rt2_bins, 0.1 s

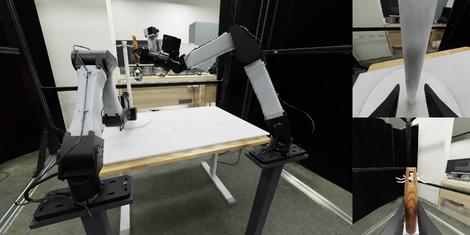R 452 135 378, 71 66 24, 68 -73 -1, 24. L 518 191 62, 93 -31 -20, -32 -95 1, 50. Camera -326 180 341, 89 -27 -36, -30 -96 0

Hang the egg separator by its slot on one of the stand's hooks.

0 128 128 128 128 128 128 255 128 128 128 128 128 128 121
